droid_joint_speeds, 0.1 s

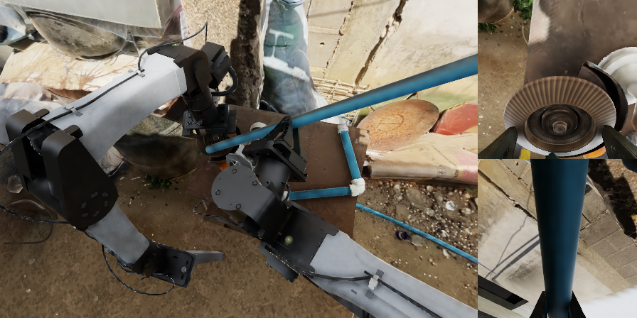R joints 68 103 71 16 75 -117, 309 30 269, 99 -13 -7, 13 65 75, 20. L joints -14 109 92 -73 1 -27, 345 223 108, -1 -1 -100, 23 -97 0, 87. Camera 94 23 615, 35 21 -91, 25 -96 -13

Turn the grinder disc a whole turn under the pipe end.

[0.00, 0.00, 0.00, 0.00, 0.00, 0.00, 1.00, 0.00, 0.02, 0.03, -0.03, -0.01, -0.04, 0.07]
